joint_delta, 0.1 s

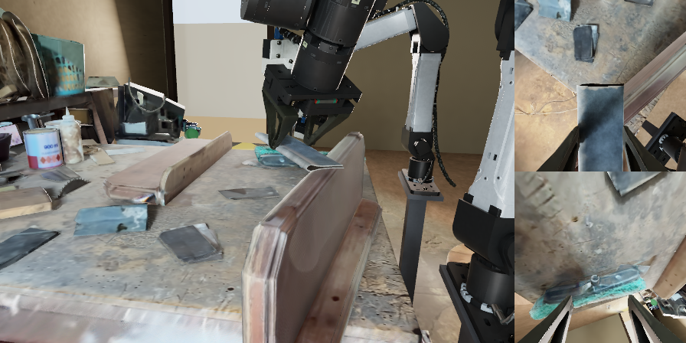R joints 9 90 70 -57 15 -78, 322 -273 130, 23 -22 -95, 97 -6 25, 66. L joints 23 85 89 -85 27 72, 280 318 249, 31 -35 -88, -78 -63 -3, 51. Camera 220 812 354, 20 -94 -29, -98 -21 0

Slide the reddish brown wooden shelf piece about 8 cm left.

R559483542419480576501 L500500500500500500489
